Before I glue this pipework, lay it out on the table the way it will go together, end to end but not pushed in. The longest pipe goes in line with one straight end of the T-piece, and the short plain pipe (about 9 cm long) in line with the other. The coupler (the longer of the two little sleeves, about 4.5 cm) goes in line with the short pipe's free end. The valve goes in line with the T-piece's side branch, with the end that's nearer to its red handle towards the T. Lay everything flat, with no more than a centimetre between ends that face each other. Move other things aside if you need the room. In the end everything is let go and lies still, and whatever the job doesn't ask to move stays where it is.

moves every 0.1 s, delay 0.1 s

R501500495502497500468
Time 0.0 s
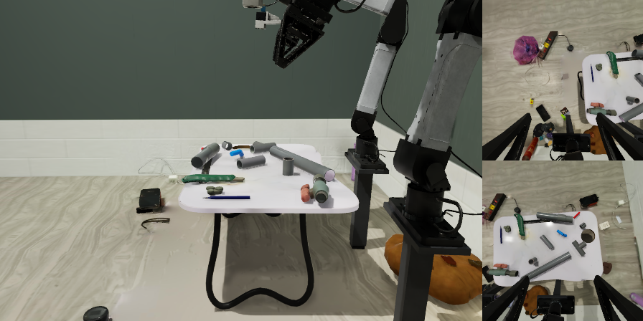C515 R524501550451587501506502600095 L515501415453588503506500600095

R501500490504494500468
R504507479509486497483
R506513470514480495500
R509527462520473489500
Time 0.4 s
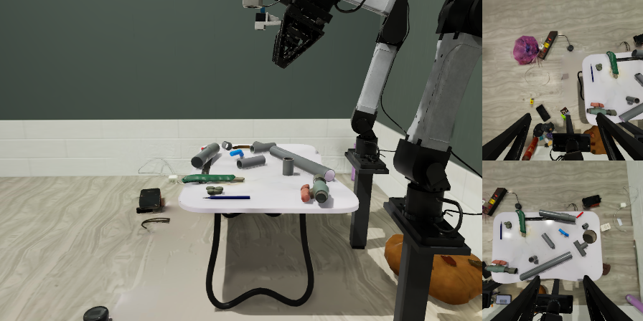C515 R524502547453588500501500600063 L515501415453588503506500600095

R510538459525470485500
R511553458528467479500
R511563458530466475500
R510572461529466470500
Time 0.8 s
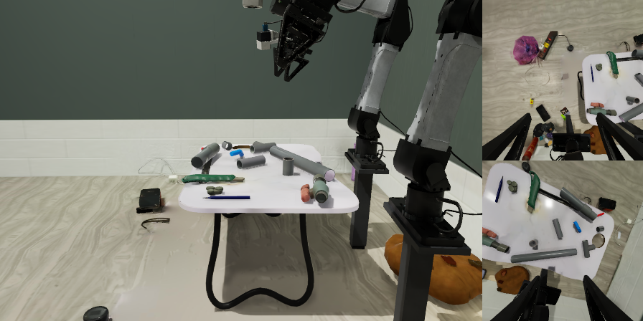C515 R528516528469595505460482590063 L515501415453588503506500600095

R510575462527466468500
R510572468523469467500
R510569471520472468500
R509561479515479471500
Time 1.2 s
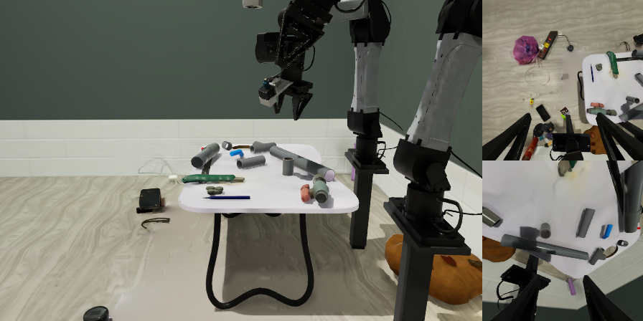C515 R530538515495598521428481567063 L515501415453588503506500600095

R508555486512484474500
R506538495509491481500
R505526498506495486500
R504510499503497492500
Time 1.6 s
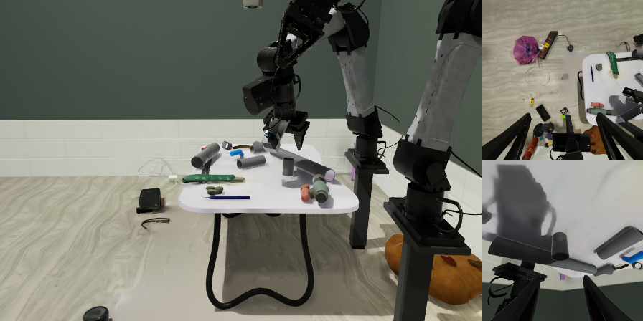C515 R532559509518591537414497551063 L515501415453588503506500600095

R504501499501498495500
R504498500501498496500
R505497500501498497500
R505498500501499496500
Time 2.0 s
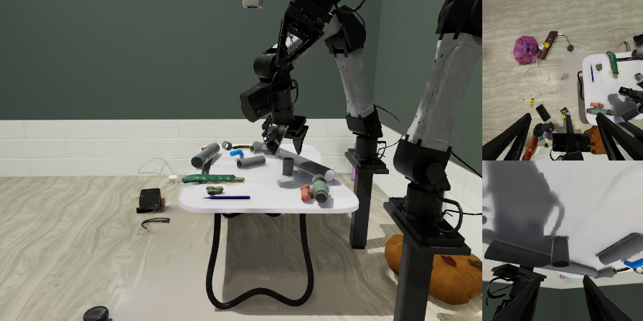C515 R532561508520590538413498550063 L515501415453588503506500600095

R505498501501499496500
R506497501501499496500
R506497501501499496500
R505498501501499496500
R505498501502499496500
R505497501502498496500
R505497501502498496500
R506498502502499496500
R506498502502499496500
R506498502502499496500
R506498502502499496500
R506498502502499496500
R506498502502498496500
R506498502502499496500
R506498502502499496500
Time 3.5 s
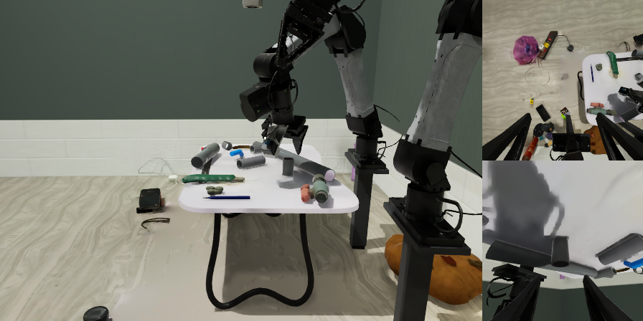C515 R532561508520590538413498550063 L515501415453588503506500600095

R505498501501499497500
R505499501501499497500
R505499501501499497500
R505499501501499497500
R505499501501499497500
R505502501501499497500
R504506501501499497500
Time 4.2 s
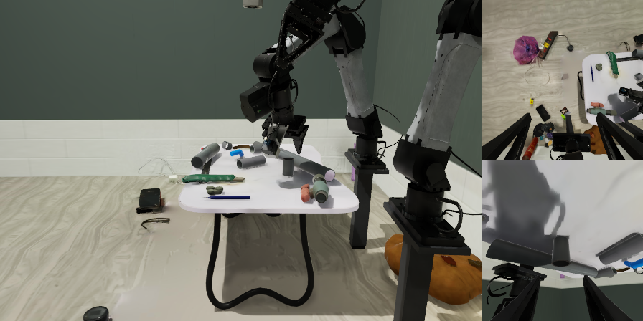C515 R532561508521590538413499550063 L515501415453588503506500600095

R503513502
R503519502
R503525502501500499500
R501528501
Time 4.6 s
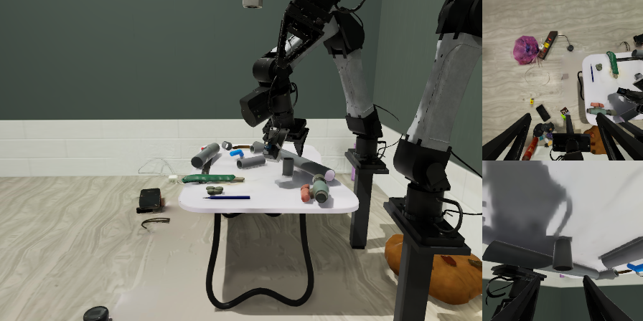C515 R533564509523589539413501549063 L515501415453588503506500600095

R499525500
R499522500
R499515500
R499511500
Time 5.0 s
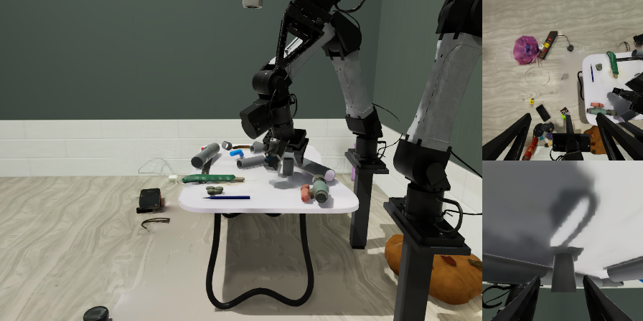C515 R533570509523589540413501549063 L515501415453588503506500600095

R500508500
R501507501
R502505502501500499460
R502505502501500499460
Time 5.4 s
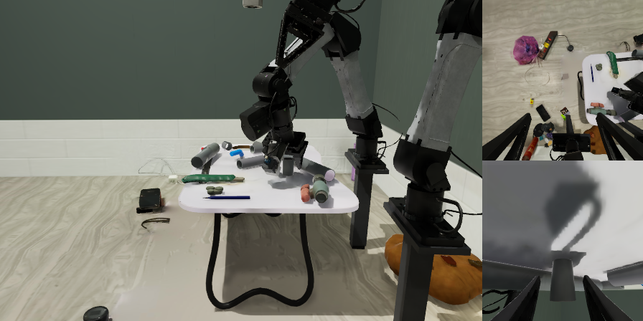C515 R533572509522589539413500549063 L515501415453588503506500600095

R502504502501500499460
R502503502501500499471
R502504502501500499471
R502503502501500499471
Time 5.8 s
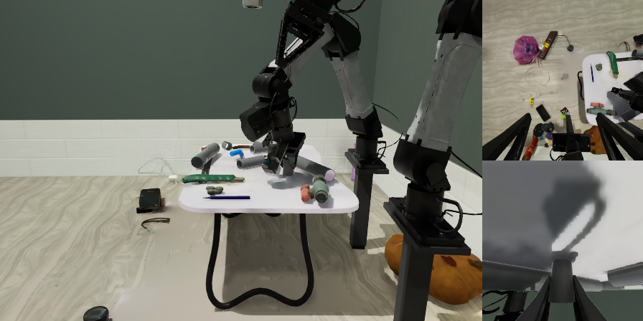C515 R533572509523589539413501549030 L515501415453588503506500600095

R502503502
R502504502
R502504502
R502504502
R502503502
R502503502
R502503502
R502503502
R502503502
R502503502
R502503502
R502503502
R502496502
R502490502
R501481500498499501490
R500473499494499502490
R496474491485499506490
R491476483477498510490
R487482472468498514490
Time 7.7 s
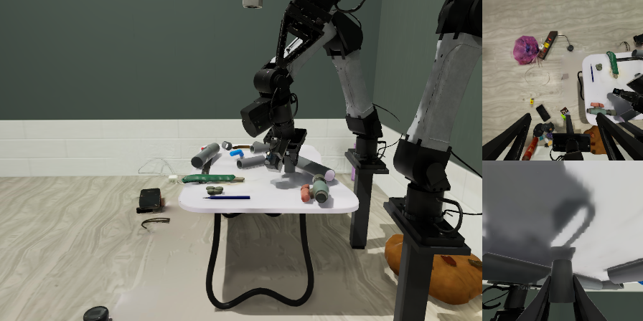C515 R533569508522591535412503547030 L515501415453588503506500600095

R482489464462497516490
R477492453455496519490
R471491444450496522490
R466488436446495526490
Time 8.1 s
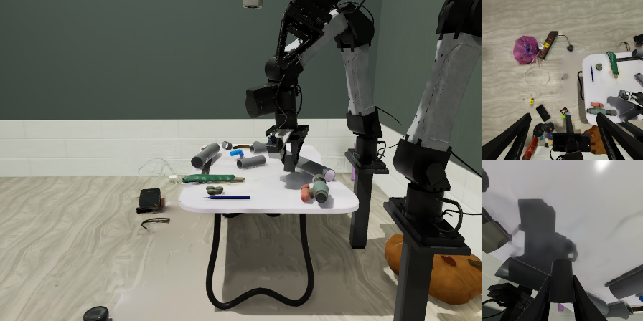C515 R533569501512599504411509545030 L515501415453588503506500600095

R461483431444495529490
R458479429444495531490
R455473428444495532490
R456473432447496531490
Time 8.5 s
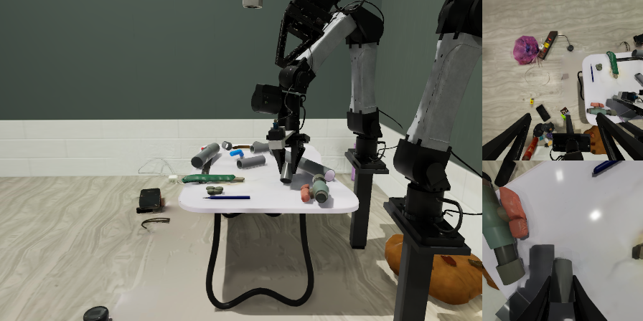C515 R528572487495591459409512539030 L515501415453588503506500600095

R459471438451497529490
R463474447458498526490
R467477455464499523490
R475482467473499519490
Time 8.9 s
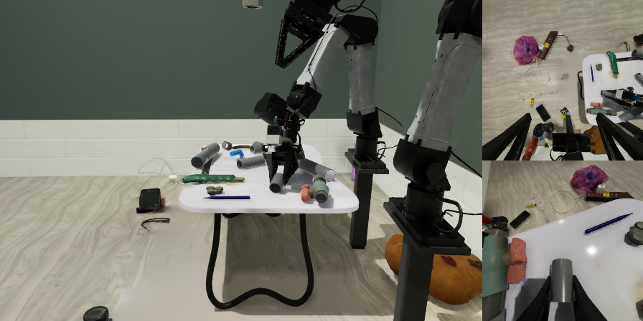C515 R521573472480566427406509534030 L515501415453588503506500600095

R482488477481499515490
R487491486487500511490
R491495491492500508490
R493495494495500505490
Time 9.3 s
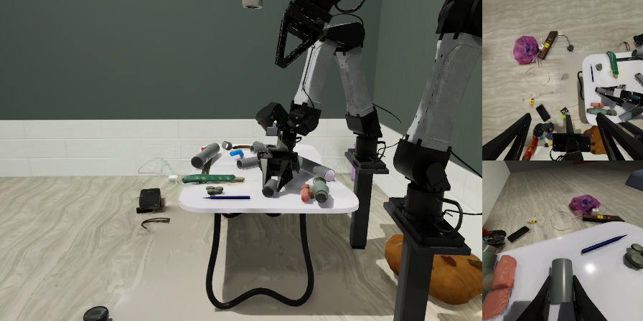C515 R517574466475550417405504532030 L515501415453588503506500600095

R495496496496501504490
R496498498497501502490
R497499498
R498499499
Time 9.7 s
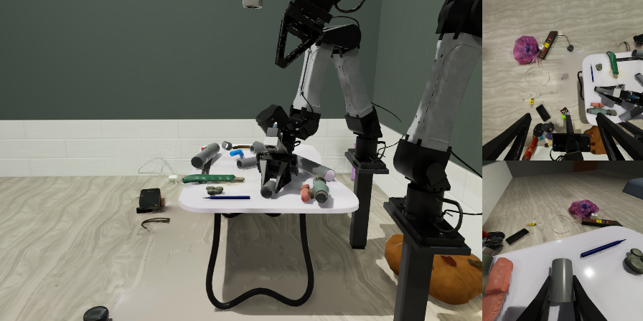C515 R516575465474546415405502531030 L515501415453588503506500600095

R498500500
hold
hold
hold
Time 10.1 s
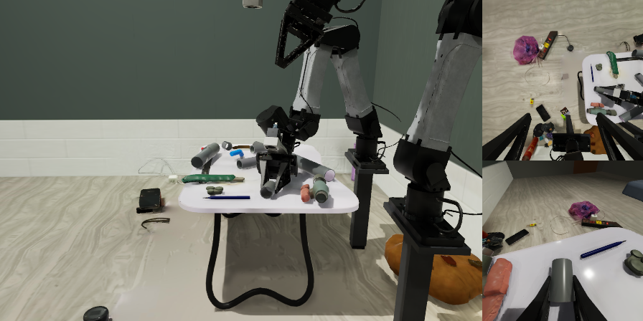C515 R516575465474545415405502530030 L515501415453588503506500600095

hold
R499499500500502500526
R499500500500502500526
R499499500500501500522
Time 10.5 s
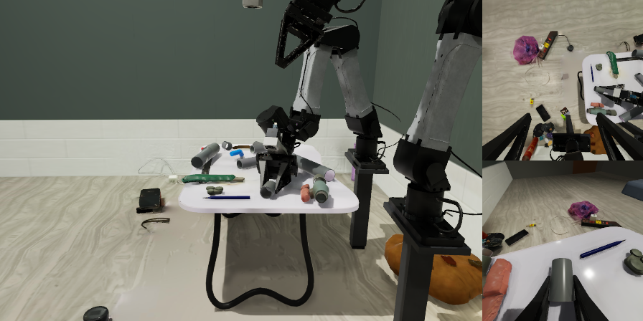C515 R516575465473546415405502532043 L515501415453588503506500600095

R497494498
R497494498
R497494498
R497486498
R497478498
R497462498
R496447497499500503500
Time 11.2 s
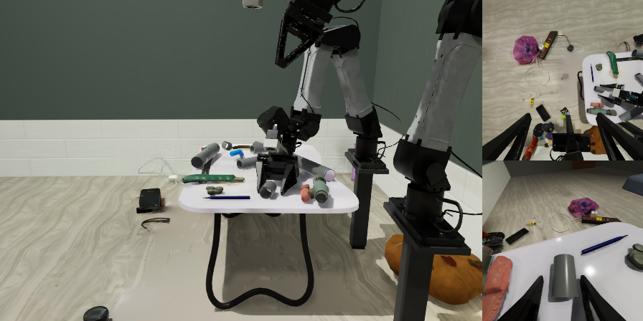C515 R517575466473548416406504533054 L515501415453588503506500600095

R493443500499500503500
R492448504501500501500
R493469523509502493500
R494484541516505486500
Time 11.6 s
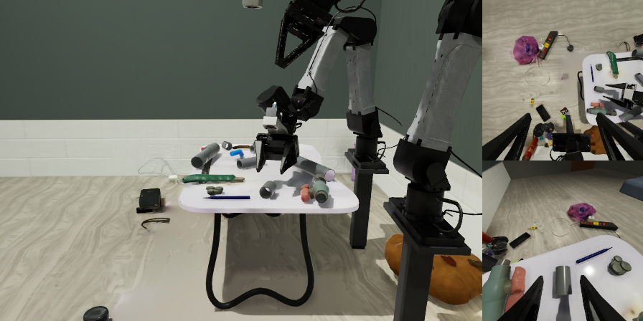C515 R516562466473549417406505533054 L515501415453588503506500600095

R492491563525509479500
R495495576531511475500
R499497586537513471500
R505501593540515469500
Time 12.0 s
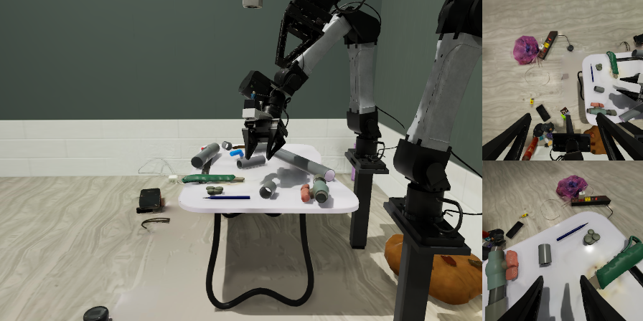C515 R508558484475571435413513548054 L515501415453588503506500600095

R510506593542517469500
R514510593542518469500
R515508582538516474500
R511503573534515480500
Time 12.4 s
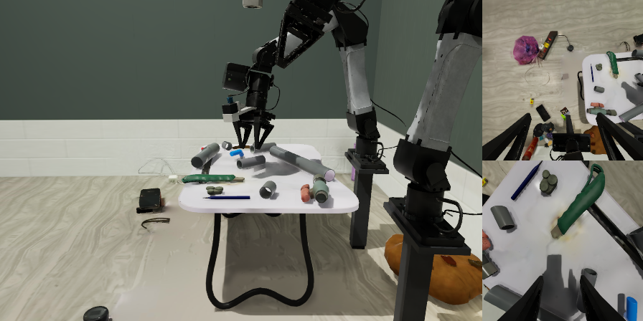C515 R505560511489595472428512569054 L515501415453588503506500600095

R509502552525511487500
R507503535517507492500
R504503520509504496500
R500501511504502499500
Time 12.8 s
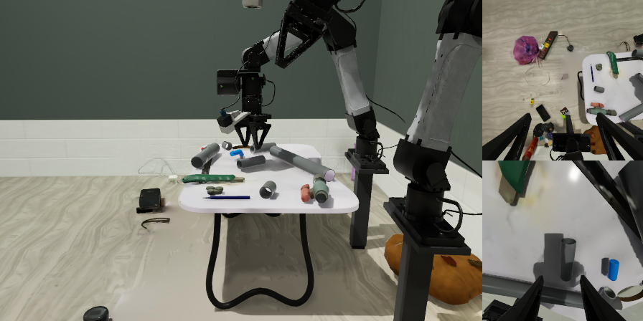C515 R507563526501600498437503578054 L515501415453588503506500600095

R498499506
R498497504
R498497503
R498497502
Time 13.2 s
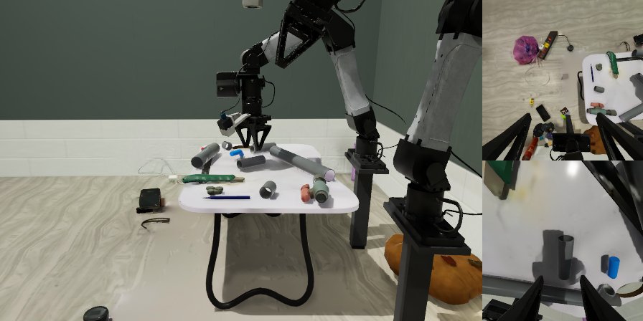C515 R508564527503600500438501578054 L515501415453588503506500600095

R498497502
R498497502
R498497502
R498497502
R498497501
R498497501
R498497500
R498497500
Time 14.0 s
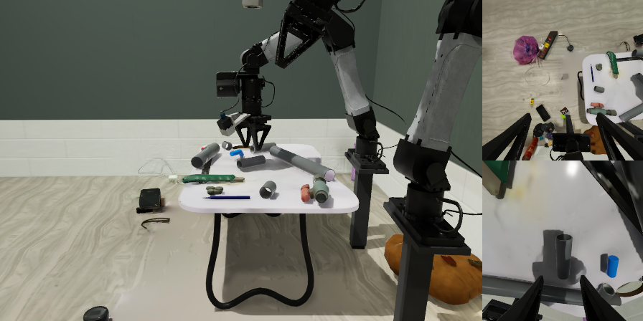C515 R507564528502600500438501579054 L515501415453588503506500600095

R498497500
R498497500
R498497500
R498497500
R498497499
R498497499
R498497499
R498497499
R498497499
R498497499
R498497499
R498497499
R498497499
R499497499
R500498499
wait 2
R500502500
R501506500
R501513501
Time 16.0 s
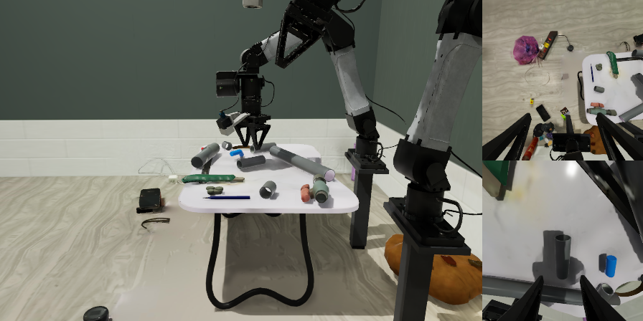C515 R507564528502600500439501579054 L515501415453588503506500600095

R504521501
R505528501
R504532501
R502531501
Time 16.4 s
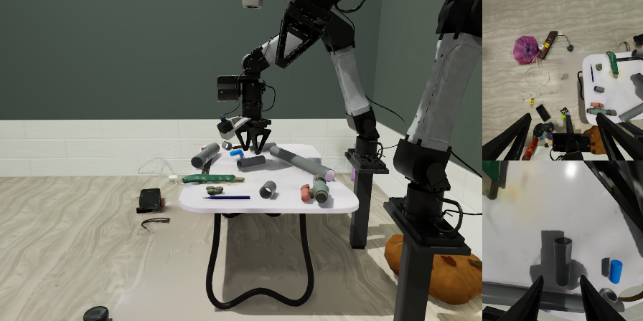C515 R507567528501600500439500579054 L515501415453588503506500600095

R502532501
R503527501
R503522501
R504517501
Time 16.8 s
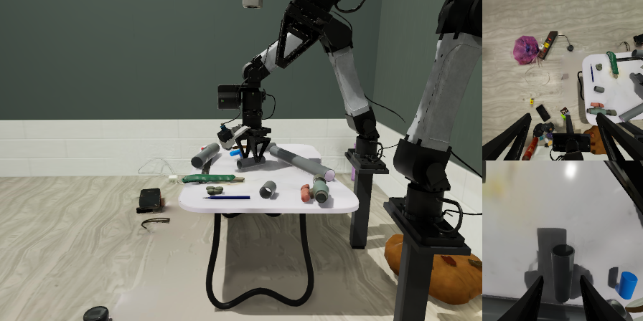C515 R507573528500600500439500579054 L515501415453588503506500600095

R505516501
R507516501501499497500
R508516501501499496500
R509515502501499496460
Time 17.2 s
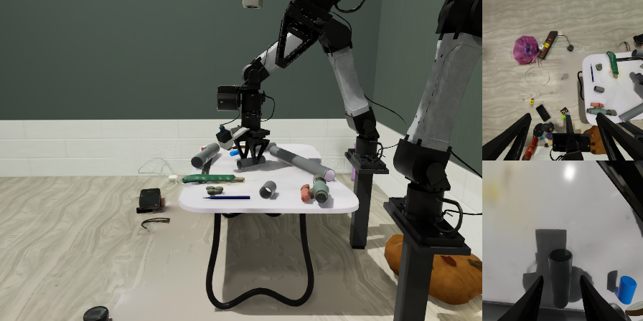C515 R506574528498600500439499579054 L515501415453588503506500600095

R508513502501499496460
R509513502501499496465
R509513501501499496475
R509513501501499496475
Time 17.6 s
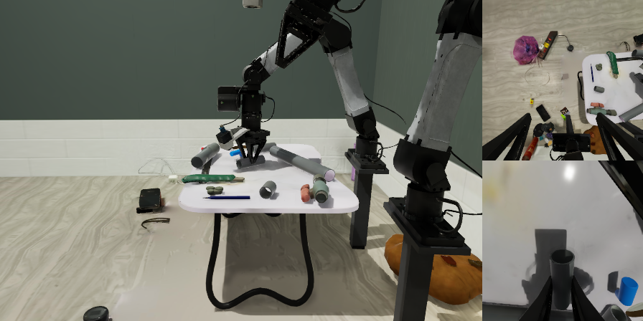C515 R506574528498600500438499579027 L515501415453588503506500600095

R509513502501499496475
R509513502501500496490
R509513502501500496490
R509513501501499496490
R509513501501499496490
R509513502501499496490
R509513502501500496490
R509513502501500496490
R509513501501499496490
R509513502501499496490
R509513502501499496490
R509513502501500496490
R509513501501499496490
R509513501501499496490
R509513502501499496490
R509513502501500496490
R509513502501500496490
R509513501501499496490
R509513501501499496490
R509513502501499496490
R509513502501500496490
R509513502501500496490
R509513501501499496490
R509513502501499496490
R509513502501500496490
R509513502501500496490
R509502501501499496490
R509491501501499496490
R509481498500498496490
R508471495500497497490
R514476474500488499490
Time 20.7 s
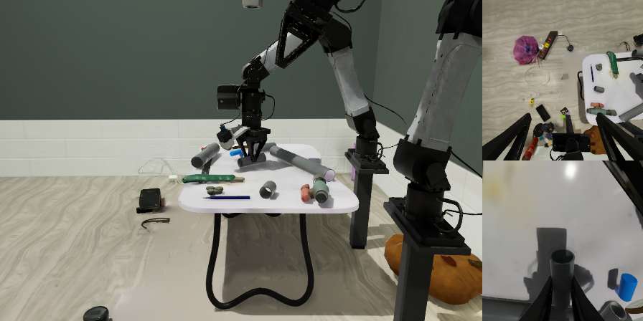C515 R506572528500600500438500579027 L515501415453588503506500600095

R523484453500480499490
R534495428500470499490
R540502417500465498490
R539504421500466499490
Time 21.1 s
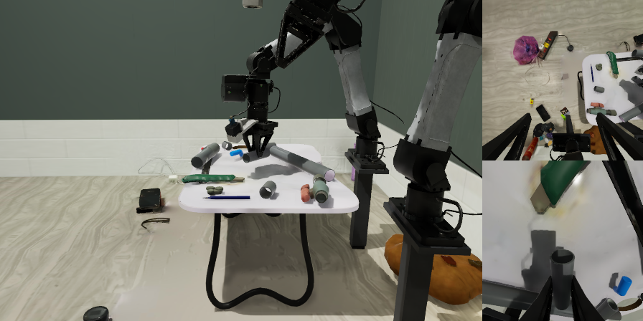C515 R511566511498600499423499563027 L515501415453588503506500600095

R533502427499468500490
R523504451499478501490
R514506469500486500490
R505509485500493500490
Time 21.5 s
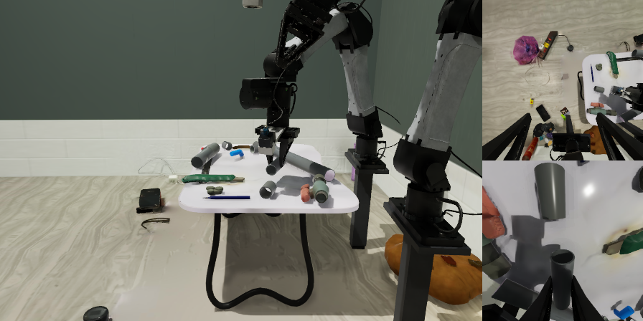C515 R522567489498600499406499535027 L515501415453588503506500600095

R501511494500497499490
R499513495
R500514494
R500514493
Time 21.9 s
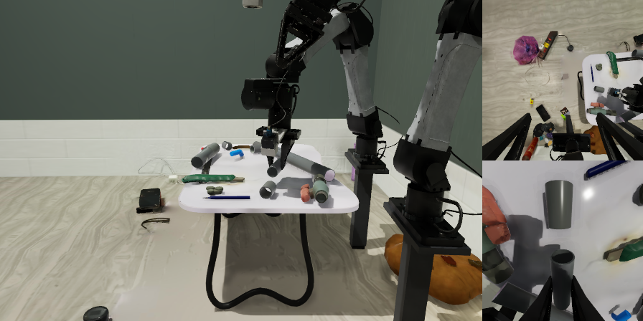C515 R522567487497600498405498532027 L515501415453588503506500600095

R500512491
R500510491
R501509492
R502509495
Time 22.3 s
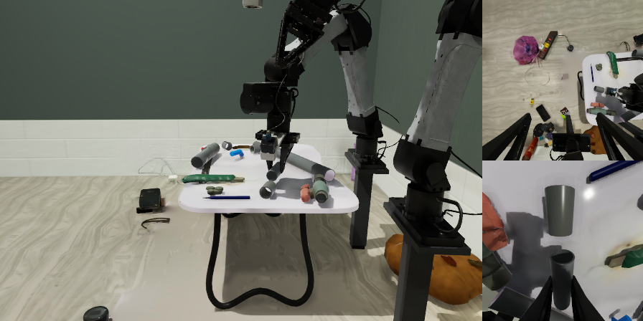C515 R521569485497600498405498531027 L515501415453588503506500600095

R502508496
R502508497
R502508497
R502508497
R502508497
R502508497
R502508497
R502506497
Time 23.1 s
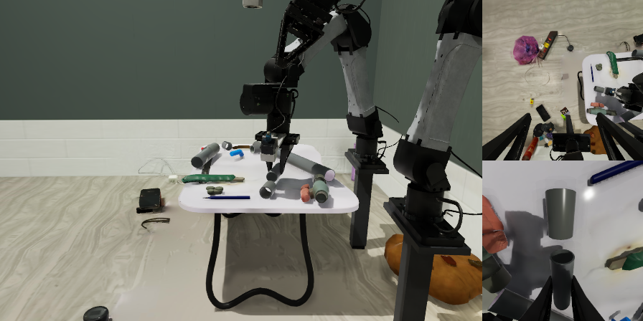C515 R521570485498600498405498531027 L515501415453588503506500600095

R502503498
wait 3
R500501498
R500502497
R499503494
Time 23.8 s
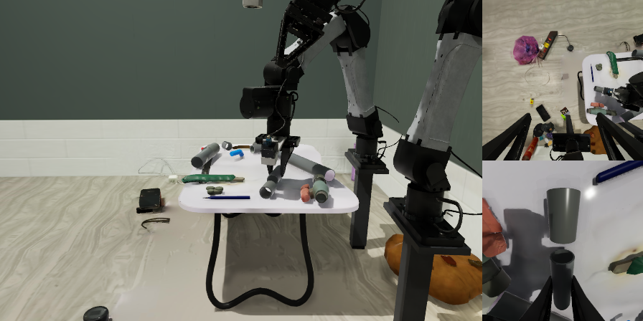C515 R522571484499600499405499531027 L515501415453588503506500600095

R499505493
R499504494
R499505495
R499505496
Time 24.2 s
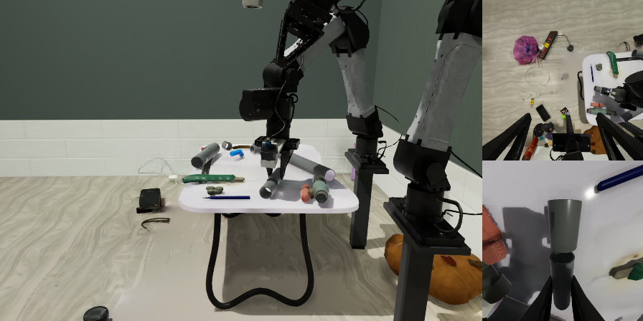C515 R521572482499600499405499531027 L515501415453588503506500600095

R499505496
R500505497
R500503499
hold
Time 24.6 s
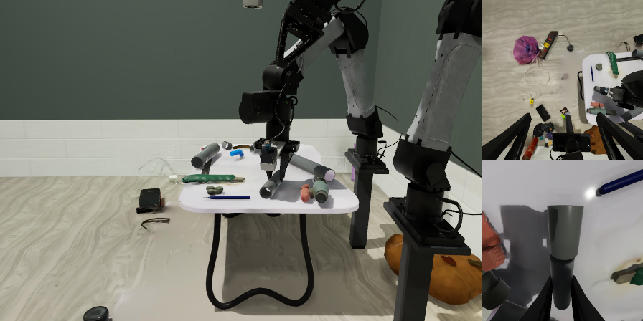C515 R521574481499600498405499531027 L515501415453588503506500600095

hold
hold
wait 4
R501501501500500500532
R501501501500500500532
